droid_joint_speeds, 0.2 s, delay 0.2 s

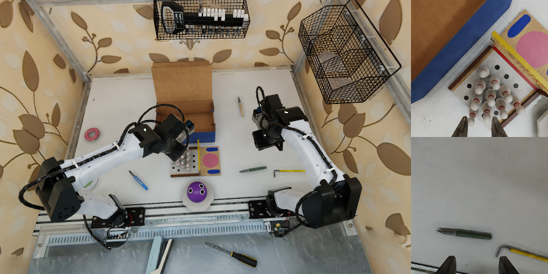R joints 10 70 61 -71 -1 -5, 221 -266 144, 17 5 -98, 25 -97 0, 40. L joints -50 83 63 -47 -6 -2, 228 59 130, 33 -24 -92, -72 -69 -8, 24. Camera -141 -33 889, 48 -2 -88, -6 -100 -1

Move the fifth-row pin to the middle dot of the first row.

[0.00, 0.00, 0.00, 0.00, 0.00, 0.00, 0.57, 0.31, 0.02, 0.04, -0.22, 0.32, 0.97, 0.74]
